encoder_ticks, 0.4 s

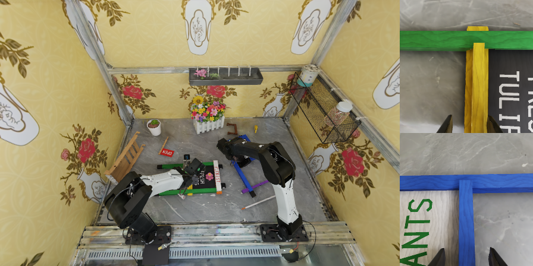R joints 31 124 85 -60 45 107, 370 -207 50, 28 -65 -71, -94 -34 -7, 42. L joints -45 89 44 -22 -23 -42, 270 135 47, 51 5 -86, 5 -100 -3, 35. Camera -140 64 889, 65 0 -76, -1 -100 -1
2403,3454,3016,1369,2558,3263,42,1536,3066,2546,1792,1788,1574,35

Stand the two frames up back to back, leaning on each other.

2387,3456,2985,1427,2558,3227,43,1545,3106,2542,1849,1805,1591,35
